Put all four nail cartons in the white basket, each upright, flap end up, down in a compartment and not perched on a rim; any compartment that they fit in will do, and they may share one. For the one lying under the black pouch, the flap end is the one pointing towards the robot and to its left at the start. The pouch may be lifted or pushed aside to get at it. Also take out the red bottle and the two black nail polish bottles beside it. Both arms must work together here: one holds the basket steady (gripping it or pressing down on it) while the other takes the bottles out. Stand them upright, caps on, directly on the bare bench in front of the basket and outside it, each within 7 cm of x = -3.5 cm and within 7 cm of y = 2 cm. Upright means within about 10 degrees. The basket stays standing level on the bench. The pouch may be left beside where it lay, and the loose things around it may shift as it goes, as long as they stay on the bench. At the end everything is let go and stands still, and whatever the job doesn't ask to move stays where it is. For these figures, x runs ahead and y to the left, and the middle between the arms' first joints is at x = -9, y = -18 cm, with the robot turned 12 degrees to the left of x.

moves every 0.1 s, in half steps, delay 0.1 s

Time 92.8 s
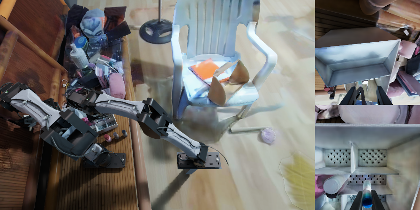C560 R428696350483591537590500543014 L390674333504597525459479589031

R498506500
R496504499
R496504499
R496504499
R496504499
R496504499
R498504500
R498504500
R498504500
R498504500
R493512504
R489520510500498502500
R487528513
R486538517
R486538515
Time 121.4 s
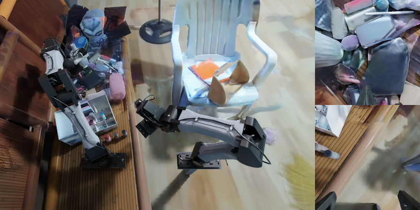C560 R488684333462585538571500570092 L387694422519586547577516439000

L486554550506496483500
L489534538507498487507
L490524533509498490500
L491518529510500492500
L491514529510500492500
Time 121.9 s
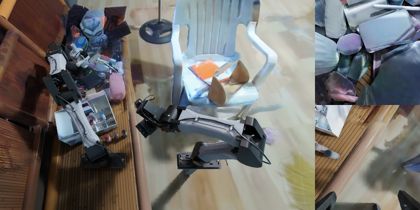C560 R488684333462585538571500570092 L386704426524586545579510440000

L491518527510500494500
L492516525510500494500
L492512523512500495500
L493512521512500495500
L493516519510500494500
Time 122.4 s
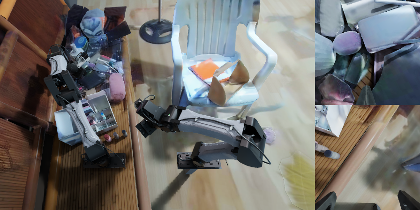C560 R488684333462585538571500570092 L386707427525586545580508440000

L496524516506502493500
L497532512504502493500
L499526512504502493500
L497512514507502496500
L497504514507502496500
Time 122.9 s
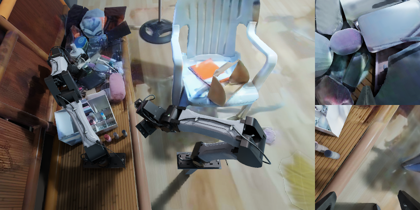C560 R488684333462585538571500570092 L385711427526585545580507441000

L496504516507502496500
L496504516507502496500
L496504516507502496500
L497502512507500498500
L498498510506500499500
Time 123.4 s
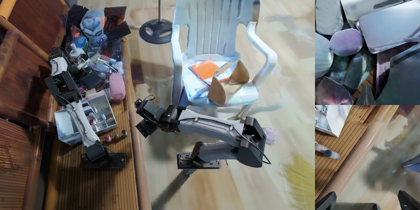C560 R488684333462585538571500570092 L385711428527585546580506441000

L500496508
L501498504
hold
hold
L503502497
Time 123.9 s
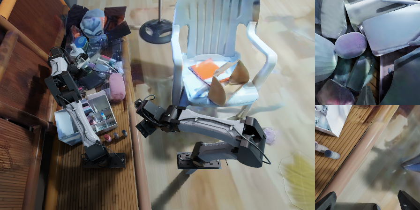C560 R488684333462585538571500570092 L385711429527583548580508441000

L503504497
L503502497
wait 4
L500496500
L500496500
L500464500505502503504
L500432500511502507500
L500432498511502505500
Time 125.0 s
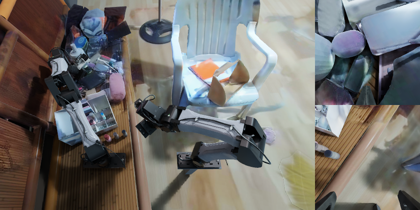C560 R488684333462585538571500570092 L385712429528584547580507441000

L500432498513502505500
L503442497514504501500
L506454491513504497500
L507462487514504493500
L506462483516504492500
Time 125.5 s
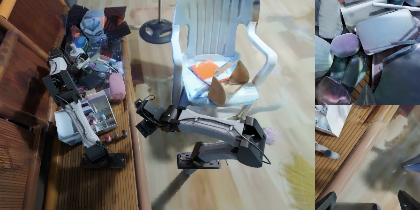C560 R488684333462585538571500570092 L387709426530582549580506440000

L510472476515502489540
L515484473513502489540
L512486482510504492540
L513488491512504493539
L510486494514502493529
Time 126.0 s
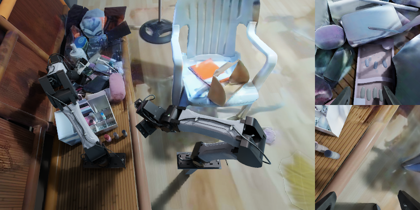C560 R488684333462585538571500570092 L390711420537578550580501440058

L508484492512502495510
L506480493511502497500
L502472499513502497500
L505472497513502497500
L502470499513500497500
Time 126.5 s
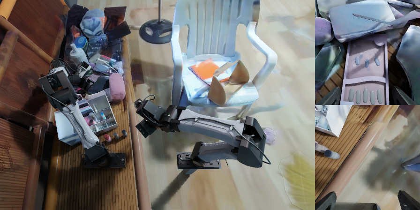C560 R488684333462585538571500570092 L393715417541576551580498440077

L503470497511500498500
L503468497511500498500
L504468493509500498500
L504470491507500496500
L503470495507500498500
